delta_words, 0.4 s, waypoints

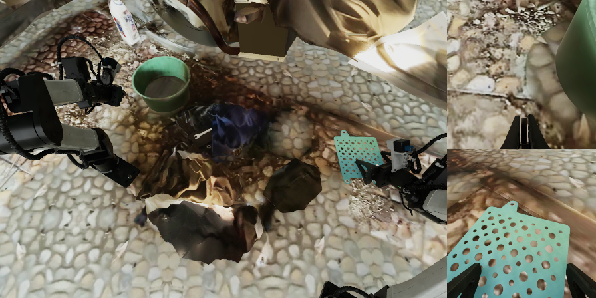R 463 704 336, -31 45 84, 95 5 32, 94. L -375 667 583, 23 73 64, 94 -1 -33, 9. Camera 718, -1 88 47, 100 2 0

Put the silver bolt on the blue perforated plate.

R left 31 down 12 near 13 tipnear 5 cw 1 tipleft 3 close 1 L right 2 up 3 away 2 tipaway 1 cw 1 tipright 1 close 2
